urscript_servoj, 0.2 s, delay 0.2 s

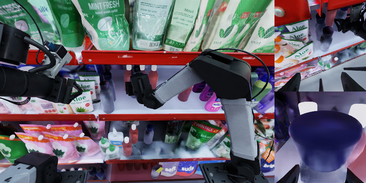R joints 48 122 64 38 38 12, 432 24 433, 95 15 -27, 16 -99 1, 70. L joints -13 38 54 -59 6 5, 199 245 581, 69 -28 -67, -37 -93 1, 70. Camera -116 53 831, 76 -6 -64, -6 -100 3
servoj([0.8444, 2.1270, 1.1194, 0.6633, 0.6552, 0.2030]) # right
rq_move(61) # right
servoj([-0.2316, 0.6579, 0.9411, -1.0224, 0.1094, 0.0951]) # left
rq_move(61) # left

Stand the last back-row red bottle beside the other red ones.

servoj([0.9209, 1.9653, 0.8891, 0.7224, 0.7191, 0.2274]) # right
rq_move(65) # right
rq_move(64) # left
